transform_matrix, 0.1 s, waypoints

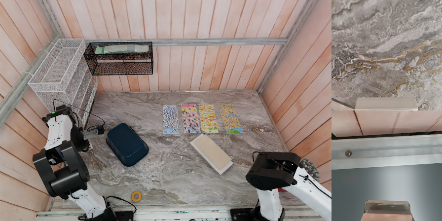R -124 -509 147, -7 -47 -88, -100 7 4, 30. L 289 444 118, 4 -1 -100, -88 -48 -3, 30. Camera -108 68 874, 63 -1 -78, -2 -100 -1
right matrix: -0.039 -0.997 -0.067 -0.124 -0.880 0.067 -0.471 -0.509 0.474 0.041 -0.880 0.147; gripper: 0.030
left matrix: 0.482 -0.875 0.040 0.289 -0.876 -0.483 -0.012 0.444 0.030 -0.029 -0.999 0.118; gripper: 0.030

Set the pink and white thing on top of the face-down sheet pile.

right matrix: -0.057 -0.995 -0.081 -0.105 -0.888 0.088 -0.451 -0.504 0.456 0.046 -0.889 0.178; gripper: 0.024
left matrix: 0.383 -0.924 -0.002 0.306 -0.924 -0.382 -0.030 0.403 0.027 0.013 -1.000 0.123; gripper: 0.025
